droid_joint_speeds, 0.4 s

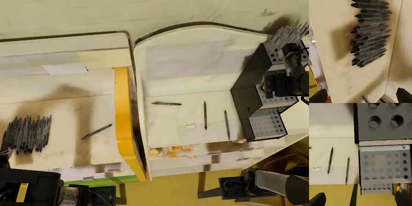R joints -13 77 99 -84 -5 -13, 275 -355 303, 47 -1 -88, 2 -100 1, 92. L joints 86 83 55 -55 43 -9, 129 557 113, 67 3 -74, 74 2 67, 92. Camera -37 50 876, 44 -2 -90, -7 -100 -1

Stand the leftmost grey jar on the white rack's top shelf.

[0.00, 0.00, 0.00, 0.00, 0.00, 0.00, 0.00, 0.41, 0.37, -0.15, 0.37, 0.18, -0.31, 0.00]
